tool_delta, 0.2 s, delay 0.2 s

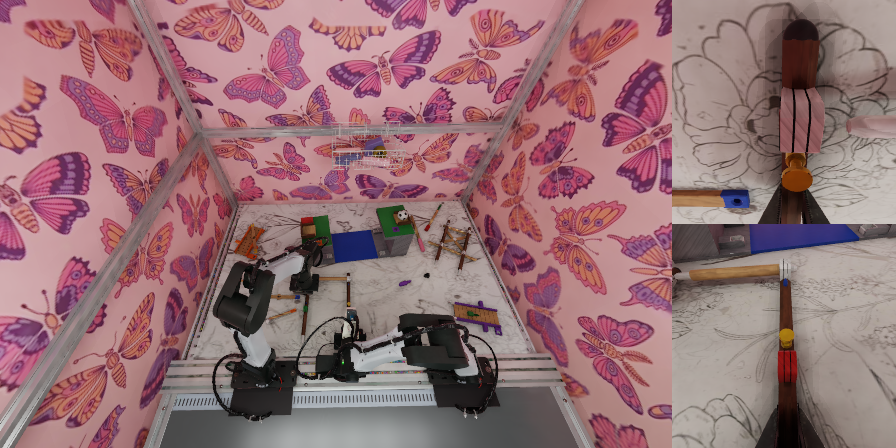R 35 869 272, 1 49 87, 100 4 -3, 12. L -119 871 381, 3 100 -3, 100 -3 -3, 12. Camera 886, -1 77 64, 100 1 0

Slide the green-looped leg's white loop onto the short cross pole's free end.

R511497495501500502488 L499504491500501500488
